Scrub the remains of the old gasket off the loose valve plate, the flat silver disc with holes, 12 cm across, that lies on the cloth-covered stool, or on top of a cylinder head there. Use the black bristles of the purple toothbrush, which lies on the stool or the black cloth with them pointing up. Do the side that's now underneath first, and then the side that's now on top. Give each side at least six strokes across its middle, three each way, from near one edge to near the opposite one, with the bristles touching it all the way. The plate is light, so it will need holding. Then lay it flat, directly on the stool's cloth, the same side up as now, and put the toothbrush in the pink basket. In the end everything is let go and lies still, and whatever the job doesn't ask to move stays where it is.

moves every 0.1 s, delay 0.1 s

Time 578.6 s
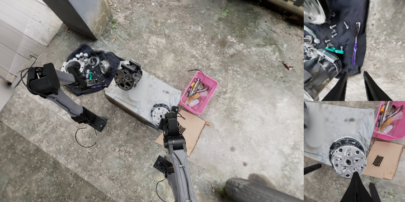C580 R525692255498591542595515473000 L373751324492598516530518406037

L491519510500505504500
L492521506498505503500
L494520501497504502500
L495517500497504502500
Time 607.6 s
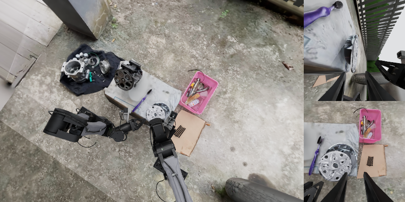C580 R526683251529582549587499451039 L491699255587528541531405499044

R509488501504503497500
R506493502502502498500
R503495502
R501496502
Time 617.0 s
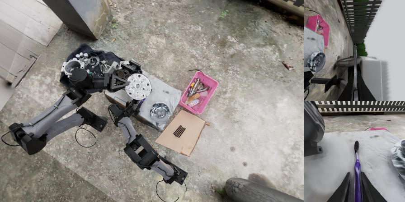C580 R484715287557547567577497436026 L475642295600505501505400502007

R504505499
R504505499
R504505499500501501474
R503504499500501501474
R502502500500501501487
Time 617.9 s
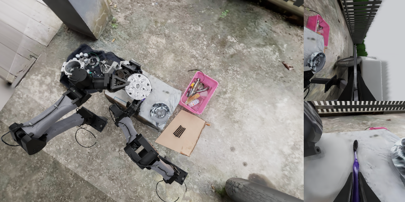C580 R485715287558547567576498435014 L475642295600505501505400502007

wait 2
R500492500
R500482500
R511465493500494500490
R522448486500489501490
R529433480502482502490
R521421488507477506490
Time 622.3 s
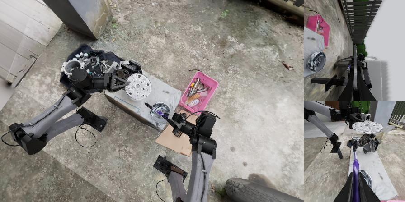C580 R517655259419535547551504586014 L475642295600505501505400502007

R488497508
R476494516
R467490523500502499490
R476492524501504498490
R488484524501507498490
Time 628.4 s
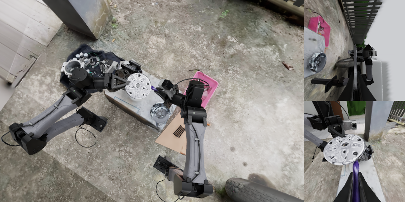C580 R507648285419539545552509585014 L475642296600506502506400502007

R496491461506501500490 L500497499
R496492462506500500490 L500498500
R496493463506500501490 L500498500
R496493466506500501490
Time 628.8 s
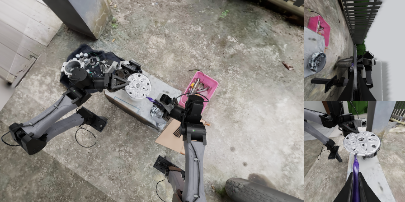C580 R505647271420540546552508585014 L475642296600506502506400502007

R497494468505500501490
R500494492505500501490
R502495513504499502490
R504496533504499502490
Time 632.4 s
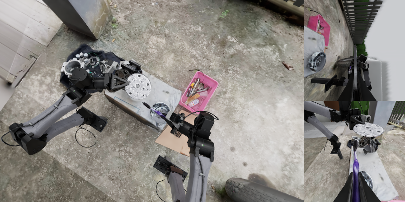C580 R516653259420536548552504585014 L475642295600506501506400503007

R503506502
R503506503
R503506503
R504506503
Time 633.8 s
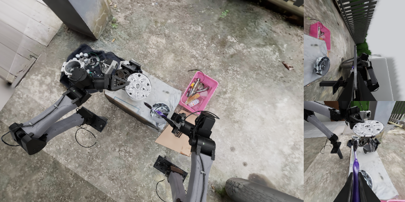C580 R516654259420536547552504585014 L475642295600506501506402479007

L501500500577504501495
L501500500579504501495
L500500500580504501495
L500500501581504502495
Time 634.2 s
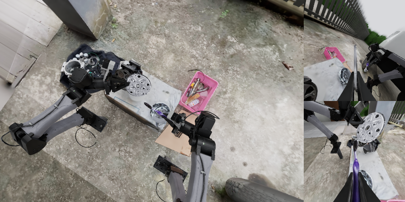C580 R516654259420536547552504585014 L475642296600505501504449414007

R500500503 L500501500581504502495
R500500507 L500501500581504502495
R500500510 L500501500581504502495
R500500511 L500500500581504502495
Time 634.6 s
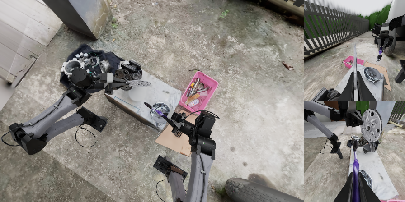C580 R517654260420536547552505585014 L475642296600506501500526403007

R499499512 L500500500579504502495
R499499513 L500500500576504502495
R499498511 L500500500558503501495
R498499512 L500500500557503501495
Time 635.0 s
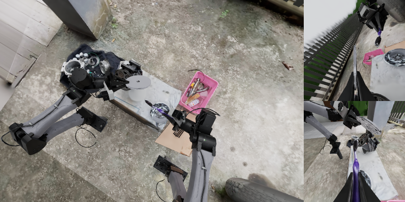C580 R518654262420536547552506585014 L475642296600506501496579439007

R498498512 L500500500560503502495
R497499511 L500501500549502502495
R497499509 L500501500532502501495
R497499507 L500501500516501501495
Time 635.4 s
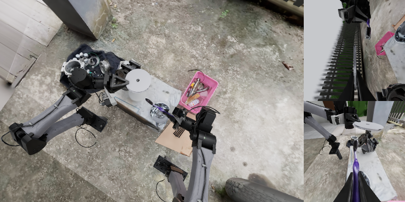C580 R518654264419536547552506585014 L475642296600505502495599489007

R498499506 L500501500507500501495
R498500506
R497500505
R498500504
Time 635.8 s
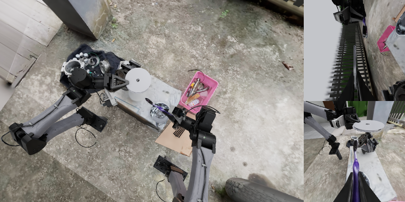C580 R517654265419536547552506585014 L475641296600505502495600500007

R499500503
R501501503
R501501502
R501502501
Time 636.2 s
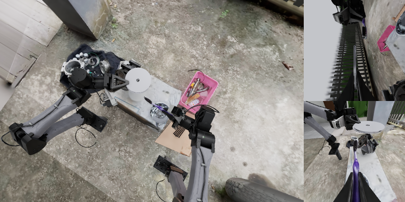C580 R517654265419535547552505585014 L475641296600505502495600500007

hold
hold
hold
hold
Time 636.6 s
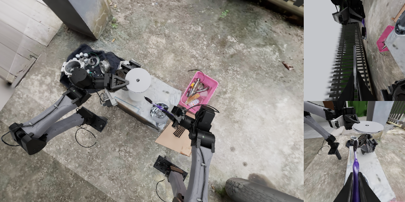C580 R517654266420536548552505585014 L475642296600506502494600499007

L500498499
L500498499
L500498499
R488498508 L500498499
R476495517501500501490 L500498499
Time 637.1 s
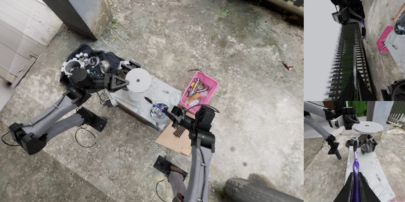C580 R517654266420536547552505585014 L475642296600507502493600499007

R467493525 L500498500
R476495524 L500498500
R486486521500503500490
R493474518500504500490
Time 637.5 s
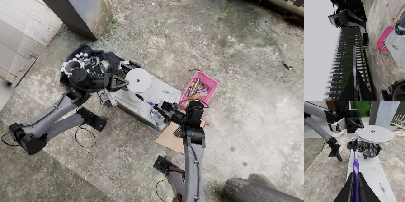C580 R506653271418536545549505587014 L475642296600506502494600498007

R498474523502503500490
R500484525
R504495533 L500504500
R506497540 L500507500
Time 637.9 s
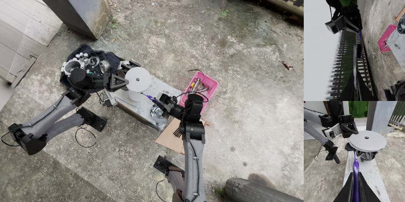C580 R506647280419536547551503586014 L475640296600505503495600500007

R505498537 L500507500
R505498538 L500506500
R505498538 L500506500
R505498535 L500506500
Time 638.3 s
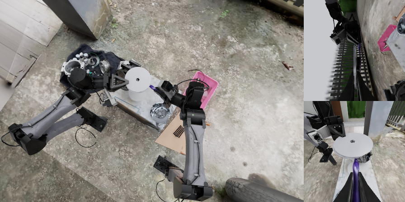C580 R507647294420536548552503585014 L475640296600505503495600500007

R504498530 L500506500
R503498524 L500506500
R501498504 L500506500
R498499484 L500506500
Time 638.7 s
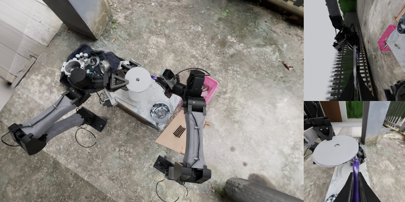C580 R509647303420536549552502585014 L475641296600505503495600500007

R495500465 L500504500
R494495452
R494486450 L500497499
R494481451506500500490 L500497499
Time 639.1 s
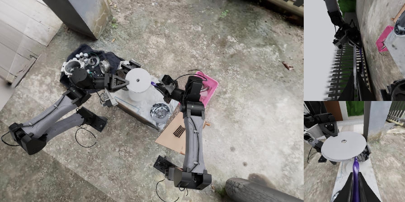C580 R507650292420538546552508585014 L475643296600507502493600498007

R494485452505500500490 L500497499
R494490453504500500490 L500497500
R495491458504500501490 L500497500
R495491461504500501490 L500497500
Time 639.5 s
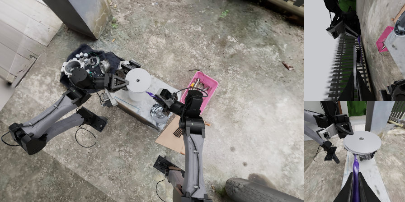C580 R506648278420538547553506585014 L475642296600506502494600498007

R498492485504499501490 L500498500
R500492506504499501490 L500498501
R503492526503499501490
R504492539504499501490
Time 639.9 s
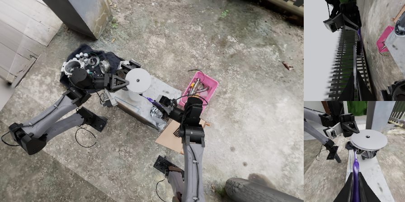C580 R505648275421538547553506584014 L475642296600506502494600499007

R505492543504499501490
R504492542504499501490
R504493543503498501490
R504493541503498501490
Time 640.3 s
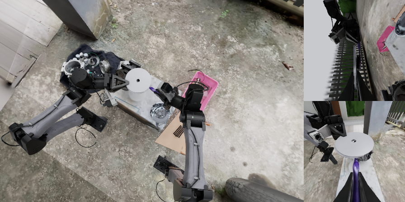C580 R508648292421538548554504584014 L475642296600506502494600499007

R503493536502498502490
R502494529501498502490
R499494505500498502490
R496495484500498502490
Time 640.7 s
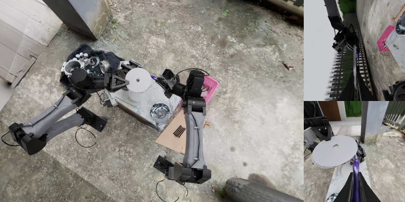C580 R509648303421537549554503584014 L475642296600506502494600500007

R494496463499498502490
R492493451501498502490
R492484449504498502490 L500498500
R492480450506498501490 L500497500
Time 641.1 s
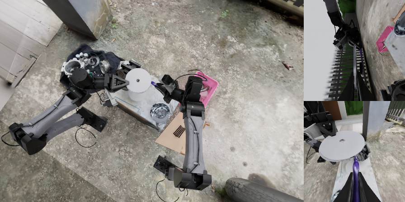C580 R508651294421539547554508584014 L475642296600507502493600498007

R493484451506498502490 L500497500
R493490452504498502490 L500498500
R493492456504498502490 L500498500
R494491460504498502490 L500498500
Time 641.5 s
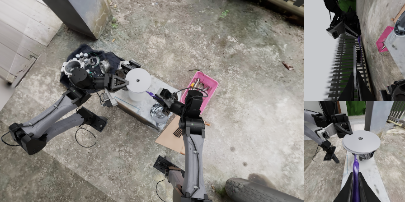C580 R506649280421539548554506584014 L475642296600507502493600498007

R497492483504498502490 L500498500
R499492504503498502490 L500498500
R502492525503498502490
R503492538503498502490
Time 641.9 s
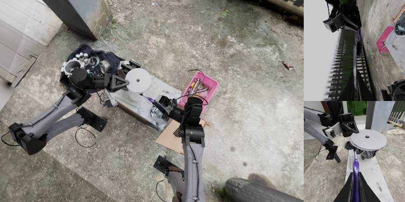C580 R506648276421538548554505584014 L475642296600506502494600498007

R504492542503498502490
R504493541503498502490
R504493540503498502490
R503493539503498502490
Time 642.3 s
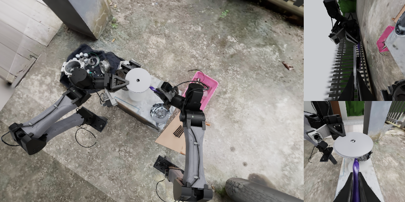C580 R508648292421538549554504584014 L475642296600506502494600499007

R503493534502498502490
R502494530501498502490
R499494505500498502490
R496496483499497503490
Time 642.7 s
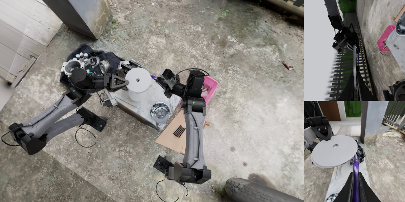C580 R509648303422537550554502584014 L475641296600506502494600499007

R493497463498497503490
R492494450500498502490
R492485447503498502490
R492480448506498501490
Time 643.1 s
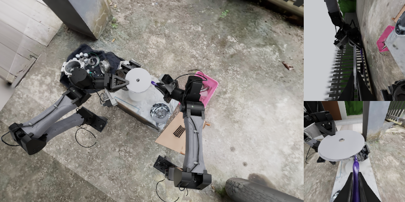C580 R508651292421539547554508584014 L475642296600506502494600499007

R493483451506498501490
R493490452504498502490
R494493456503498502490
R494493460503498502490
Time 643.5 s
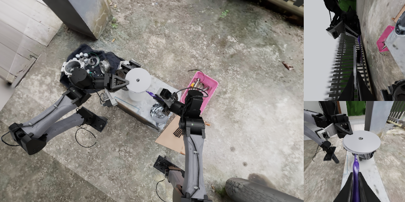C580 R506648278421538548554506584014 L475642296600506502494600499007

R497492483504498502490
R500494504503498502490
R502494524503498502490
R504493538503498502490
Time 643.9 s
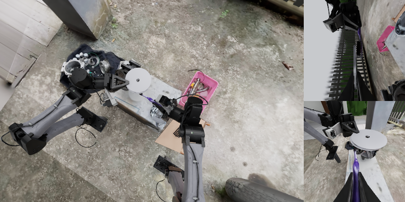C580 R505648276421538548553505584014 L475642296600506502494600499007

R504493542503498502490
R504493542503498502490
R504493540503498502490
R504493539503498502490
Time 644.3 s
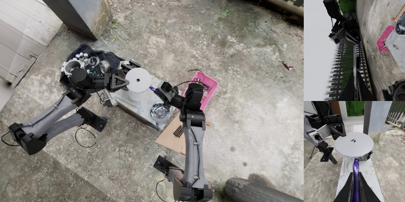C580 R507648290421538548554505584014 L475642296600506502494600499007

R503494534502498502490
R502494530501498502490
R499494507
R497496485500498502490
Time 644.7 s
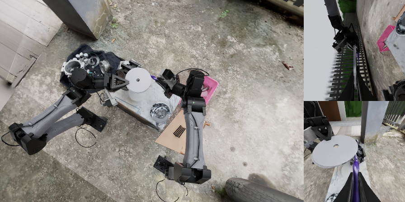C580 R509648304421537550554502584014 L475642296600506502494600499007

R494497464499498502490
R492494451500498502490
R493484452504498502490
R493479453506498502490
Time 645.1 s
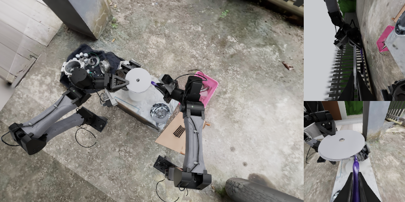C580 R508651293421539547554507584014 L475642296600506502494600499007

R493483453506498502490
R493489455504498502490
R494491459503498502490
R495491463504498502490
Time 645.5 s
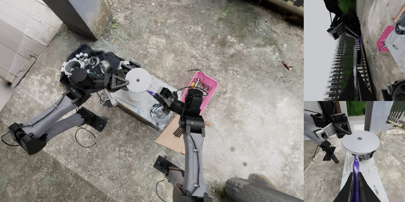C580 R506648280421538548554505584014 L475642296600506502494600499007

R498508473503498502490
R501521481503498502490
R503525490503499501490
R511515489504499501490
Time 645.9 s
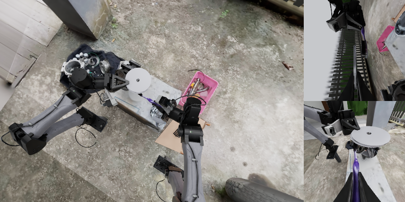C580 R505655273420539546553508585014 L475642296600506502494600499007

R518500489506499501490
R522493487507499501490
R518493484505498501490
R512494481503496501490
